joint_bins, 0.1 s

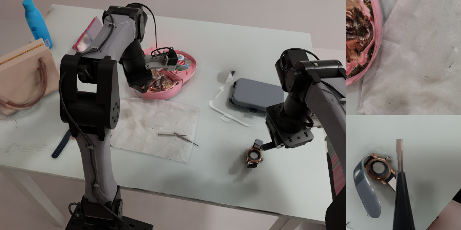R joints 21 91 86 -80 1 77, 270 -120 170, 6 1 -100, -82 -58 -5, 17. L joints 8 109 96 -73 7 64, 371 267 124, 7 -11 -99, -82 -57 0, 21. Camera -188 -3 843, 55 18 -81, 30 -95 -1

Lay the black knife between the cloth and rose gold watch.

141 137 138 127 128 113 34 128 128 128 128 128 128 57
